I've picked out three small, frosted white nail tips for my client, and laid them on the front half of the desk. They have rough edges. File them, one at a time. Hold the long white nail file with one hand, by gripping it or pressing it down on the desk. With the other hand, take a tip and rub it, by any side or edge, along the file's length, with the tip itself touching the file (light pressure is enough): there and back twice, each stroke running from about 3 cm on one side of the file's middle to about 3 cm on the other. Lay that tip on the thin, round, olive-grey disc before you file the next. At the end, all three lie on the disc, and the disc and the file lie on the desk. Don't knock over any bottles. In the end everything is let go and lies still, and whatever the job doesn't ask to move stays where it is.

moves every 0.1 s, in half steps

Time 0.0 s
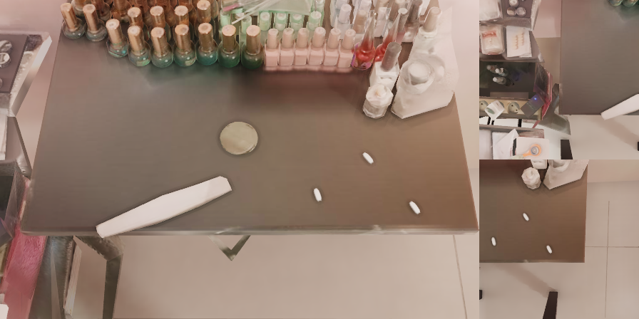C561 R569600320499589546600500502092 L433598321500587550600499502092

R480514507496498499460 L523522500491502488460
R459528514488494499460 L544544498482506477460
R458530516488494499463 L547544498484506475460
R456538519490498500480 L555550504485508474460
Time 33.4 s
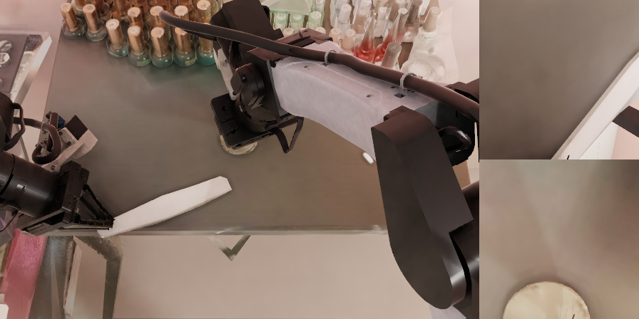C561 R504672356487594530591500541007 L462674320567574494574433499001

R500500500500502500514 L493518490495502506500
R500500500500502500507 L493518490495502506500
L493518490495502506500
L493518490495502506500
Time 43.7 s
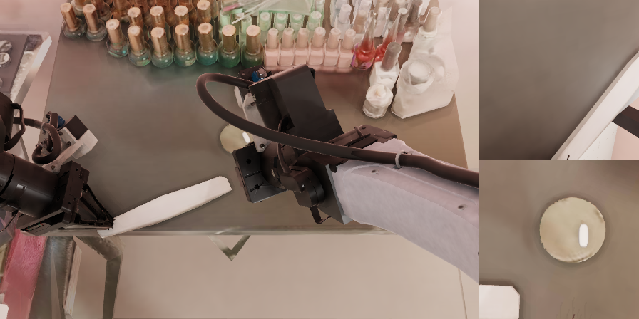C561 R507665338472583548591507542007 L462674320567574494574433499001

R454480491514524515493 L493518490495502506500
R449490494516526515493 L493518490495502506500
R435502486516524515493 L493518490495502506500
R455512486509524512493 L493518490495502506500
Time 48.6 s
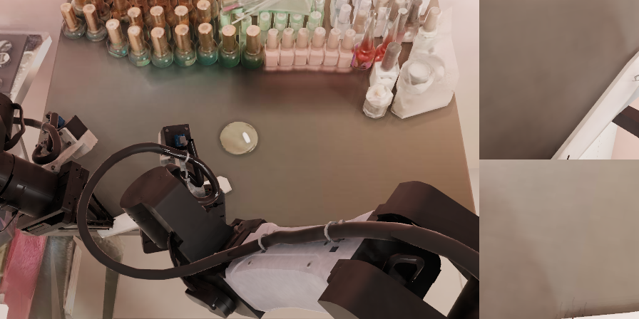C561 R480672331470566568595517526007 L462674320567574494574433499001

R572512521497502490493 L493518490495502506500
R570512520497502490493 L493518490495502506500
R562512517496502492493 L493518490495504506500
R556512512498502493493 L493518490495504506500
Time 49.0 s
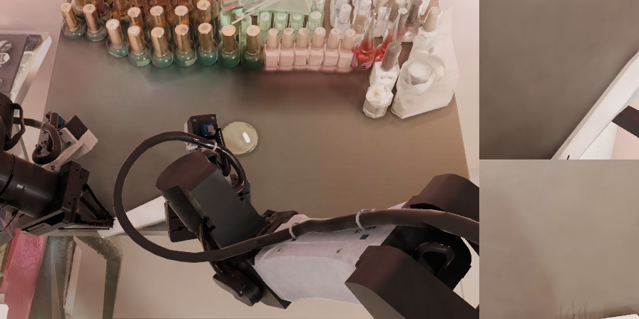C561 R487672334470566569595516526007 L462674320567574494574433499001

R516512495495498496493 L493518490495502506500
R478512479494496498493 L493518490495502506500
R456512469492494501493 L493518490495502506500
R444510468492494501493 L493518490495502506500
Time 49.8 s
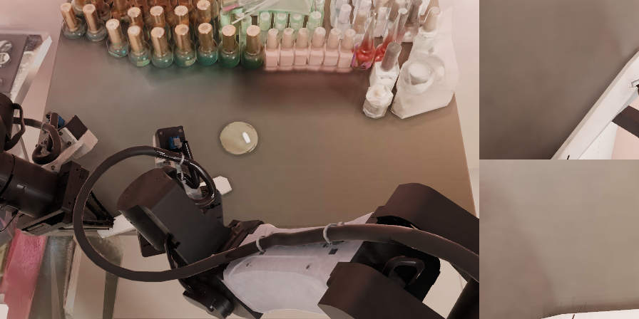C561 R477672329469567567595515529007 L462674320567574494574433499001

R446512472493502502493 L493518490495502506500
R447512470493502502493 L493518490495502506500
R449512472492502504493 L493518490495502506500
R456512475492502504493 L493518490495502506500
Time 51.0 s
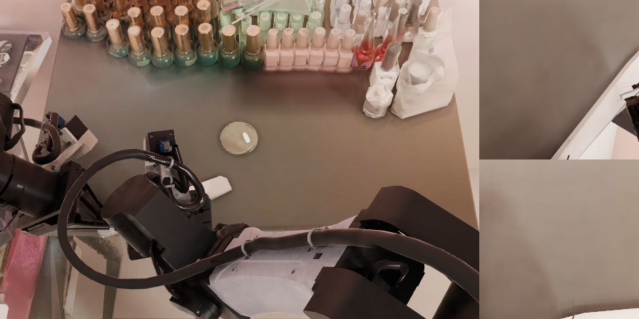C561 R476672329469567568595517526007 L462674320567574495574433499001

R575512524497504490493 L493518490495502506500
R573512522497502490493 L493518490495502506500
R572512521499502492493 L493518490495502506500
R570512520499502492493 L493518490495502506500
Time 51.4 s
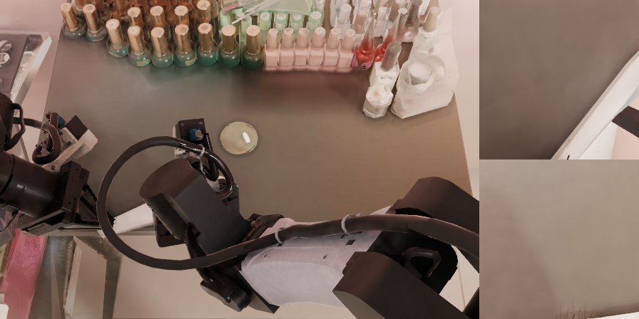C561 R484672333470566569595516526007 L462674320567574495574433499001

R553512512497502490493 L493518490495502506500
R547512510496502492493 L493518490495502506500
R546510509496502492493 L493518490495502506500
R548518503496504492493 L493518490495502506500
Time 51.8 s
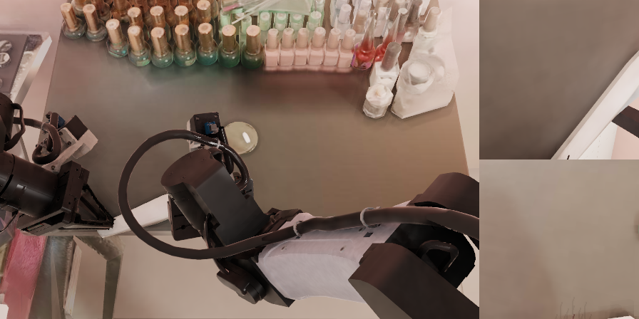C561 R488672335470566568595516527007 L462674320567574495574433499001

R543524500496506489493 L493518490495502506500
R538530493494506488493 L493518490495502506500
R539534492492508487493 L493518490495502506500
R542538491491508486493 L493518490495502506500
R544544488491508486493 L493518490495502506500
R543544490491508486493 L493518490495502506500
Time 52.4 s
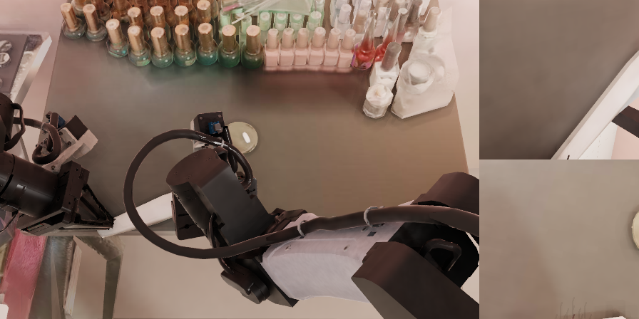C561 R489672335470566569595516527007 L462674320567574495574433499001

R543544490491508486493 L493518490495502506500
R541542488491508486493 L493518490495502506500
R541542488491508486493 L493518490495502506500
R543542490491508486493 L493518490495502506500
R541542488491508486493 L493518490495502506500
R541542488491508486493 L493518490495502506500
R540542490491508486493 L493518490495502506500
R541542488491508486493 L493518490495502506500
R519498502494502491493 L493518490495502506500
R497454510497494498493 L493518490495502506500
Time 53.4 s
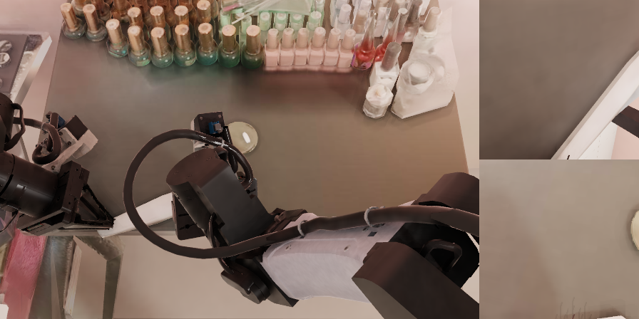C561 R489672335471568568595515527007 L462674320567574495574433499001

R496418519489488494493 L493518490495502506500
R490384530485482494493 L493518490495502506500
R498388556482482494493 L493518490495502506500
R505402576485482494493 L493518490495502506500
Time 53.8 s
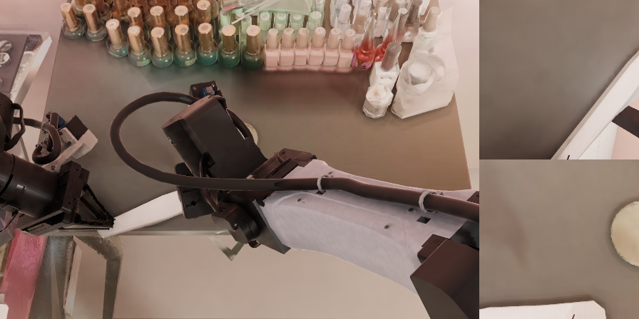C561 R493664337477582552595507530007 L462674320567574495574433499001

R523432582484482491493 L493518490495502506500
R527460578483482490493 L493518490495502506500
R524476565484482491493 L493518490495502506500
R516482555486482492493 L493518490495502506500
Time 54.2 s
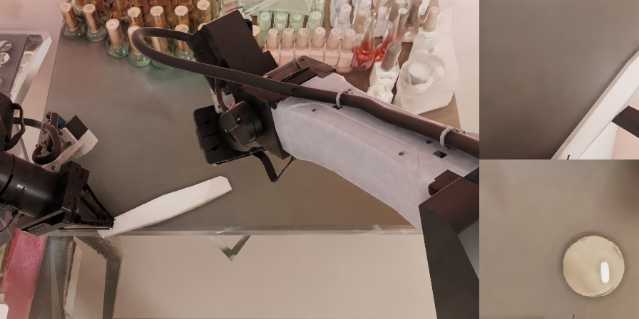C561 R499661347483591539594503535007 L462674320567574495574433499001

R510486547489484492493 L493518490495502506500
R508490543489486492493 L493518490495502506500
R503486532495490496493 L493518490495502506500
R500488523 L493518490495502506500
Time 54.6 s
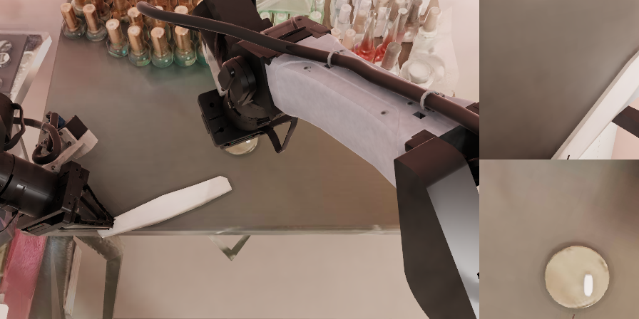C561 R501662350486594530591501541007 L462674320567574495574433499001

R499490514503498502493 L493518490495502506500
R502494511503502500493 L493518490495502506500
R503500510 L493518490495502506500
R504504508 L493518490495502506500
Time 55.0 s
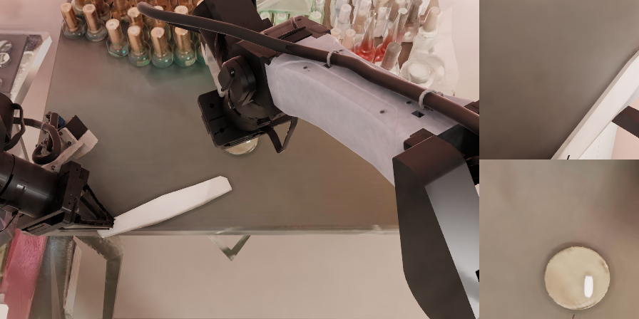C561 R501663351486594530591501542007 L462674320567574495574433499001

R505508506501504498493 L493518490495502506500
R506510502 L493518490495502506500
R508506503 L493518490495502506500
R508502503 L493518490495502506500
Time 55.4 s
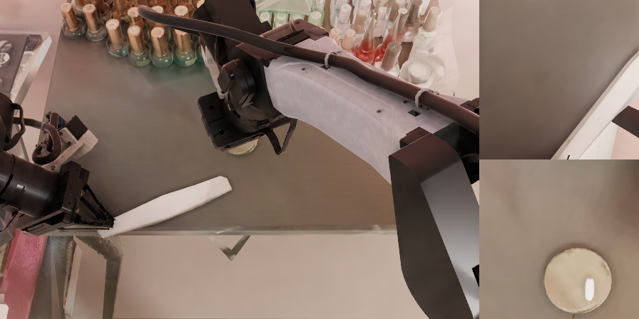C561 R501664350486595530591500542007 L462674320567574495574433499001

R506500505 L493518490495502506500
R505500506 L493518490495502506500
R505498506 L493518490495502506500
R505498506 L493518490495502506500
R505498506 L493518490495502506500
R505498506 L493518490495502506500
R505498506 L493518490495502506500
R505498506 L493518490495502506500
R504498505 L493518490495502506500
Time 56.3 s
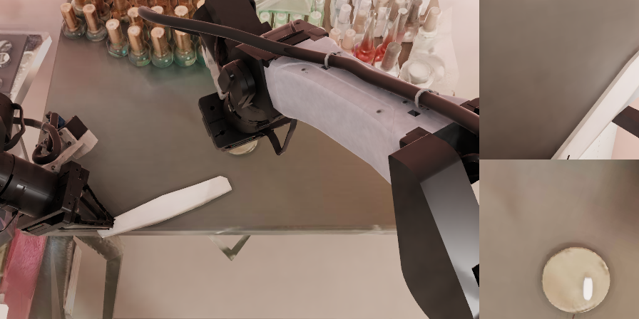C561 R501664350487595530591500541007 L462674320567574495574433499001

R502498504 L493518490495502506500
R502498504 L493518490495502506500
L493518490495502506500
R499502522503502502493 L493518490495502506500
R497504538508502503493 L493518490495502506500
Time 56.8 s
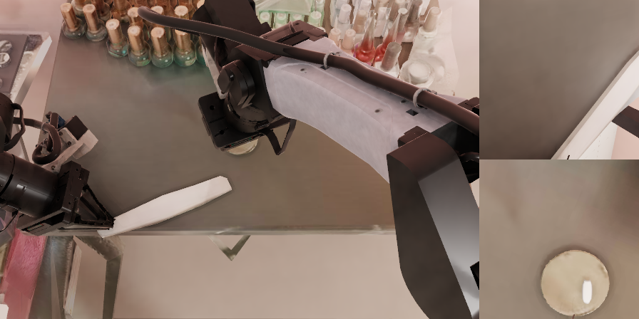C561 R501665351487594530591500541007 L462674320567574495574433499001

R497502538506502502493 L493518490495502506500
R500502527 L493518490495502506500
R498502519505502504493 L493518490495502506500
R499506512502500501493 L493518490495502506500
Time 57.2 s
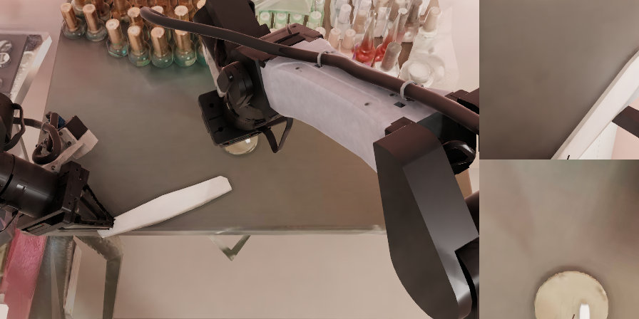C561 R501668354486594532592500540007 L462674320567574495574433499001

R503516502 L493518490495502506500
R504518501 L493518490495502506500
R503514500 L493518490495502506500
R502516497 L493518490495502506500
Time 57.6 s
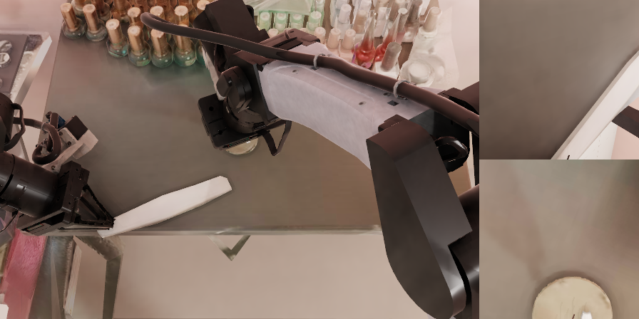C561 R501670354487594532592500540007 L462674320567574495574433499001

R498518496 L493518490495502506500
R496518495 L493518490495502506500
R499512494 L493518490495502506500
R501506496 L493518490495502506500
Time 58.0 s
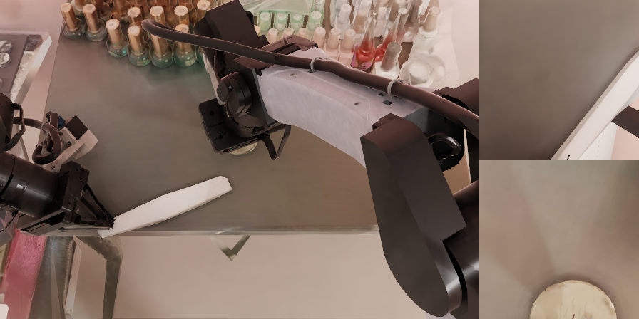C561 R501672354487594531592500540007 L462674320567574495574433499001

L493518490495502506500
L493518490495502506500
L493518490495502506500
L493518490495502506500
L493518490495502506500
L493518490495502506500
R497500500498498499514 L493518490494502508500
R500500500498498499507 L493518490495502506500
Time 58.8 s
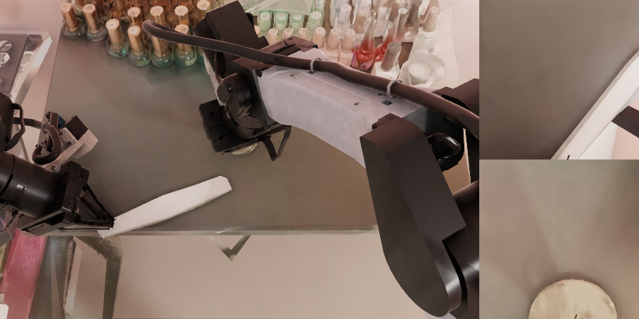C561 R501673354487594531592500539013 L462674320567574495574433499001

L493518490495502506500
R499496502 L493518490495502506500
R499496502 L493518490494502508500
R499496502 L493518490495502506500
R499496502 L493518490495502506500
R491472508500496503500 L493518490495502506500
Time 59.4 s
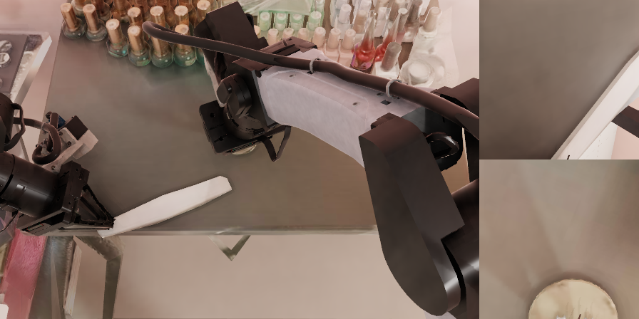C561 R501673353488595530592499539014 L462674320567574495574433499001

R485448514501492506500 L493518490494502508500
R504412515504492508519 L493518490494502508500
R528390509507492508519 L493518490495502506500
R552406491504492505509 L493518490495502506500
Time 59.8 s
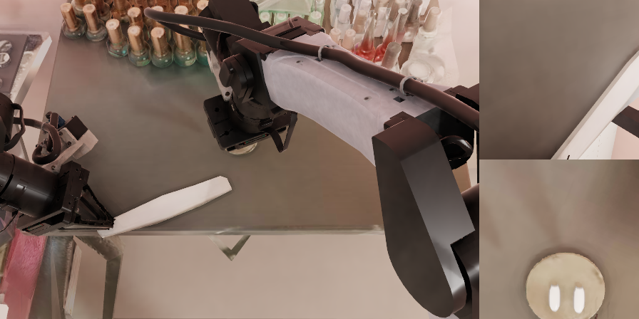C561 R504667352489596525591499541032 L462674320567574495574433499001

R563414490507494508500 L493518490495502506500
R569438474502492504500 L493518490494502508500
R555468466496492502500 L493518490494502508500
R557474468496490502500 L493518490495502506500
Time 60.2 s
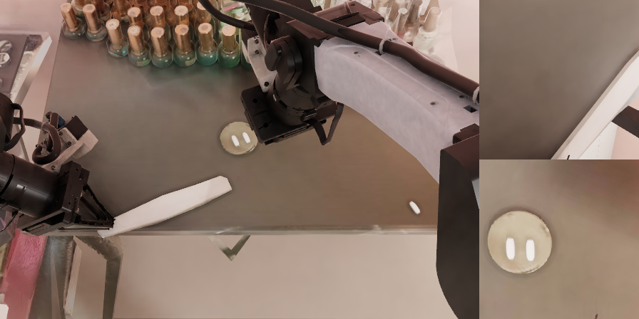C561 R515661349490597524591500541032 L462674320567574495574433499001

R562470467499490502500 L493518490495502506500
R572464467499492502500 L493518490495502506500
R576462469502492501500 L493518490494502508500
R575466466499490502500 L493518490494502508500
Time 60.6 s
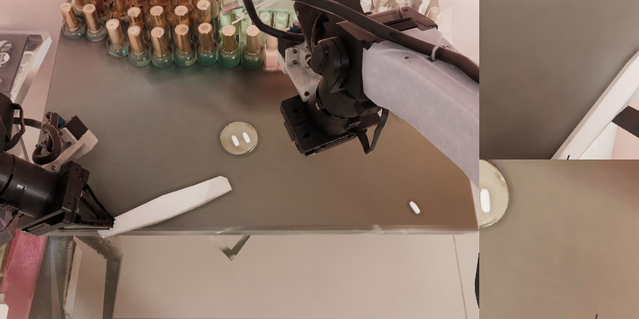C561 R528660344491598519591500542032 L462674320567574495574433499001

R575472464499490502500 L493518490495502506500
R574474465499488502500 L493518490495502506500
R575476464500488500500 L493518490494502508500
R572478464500488500500 L493518490495502506500
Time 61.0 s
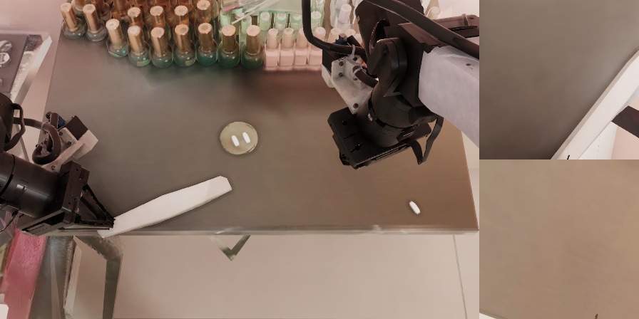C561 R541659338493599515590499543032 L462674320567574495574433499001

R574480465500488497500 L493518490495502506500
R575484466498488496500 L493518490494502508500
R573486470499490494500 L493518490495502506500
R558486476502490494500 L493518490495502506500
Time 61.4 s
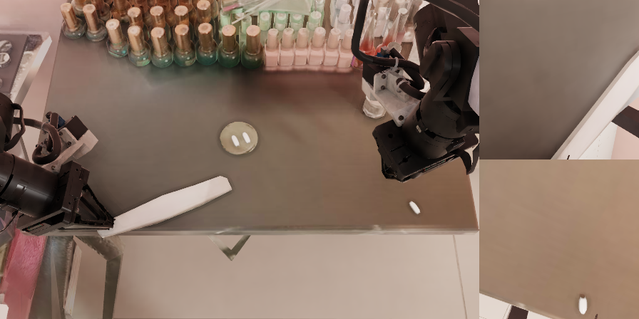C561 R554659334496599512590498545032 L462674320567574495574433499001

R545494476499490494500 L493518490495502506500
R537500478497490498500 L493518490494502508500
R534504478494492498500 L493518490494502508500
R527506480494492498500 L493518490495502506500
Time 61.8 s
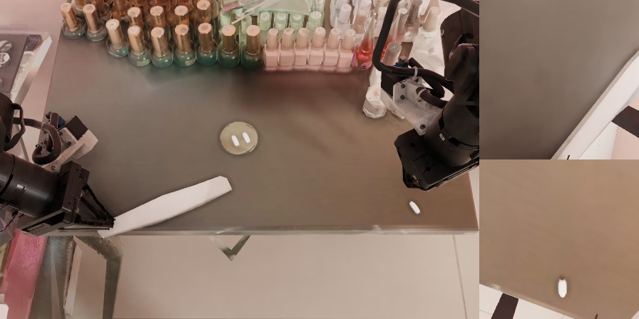C561 R560660332497600509588498547032 L462674320567574495574433499001

R520508483494494498500 L493518490495502506500
R518512483494494498500 L493518490494502508500
R515512484493496500500 L493518490494502508500
R510514487 L493518490495502506500
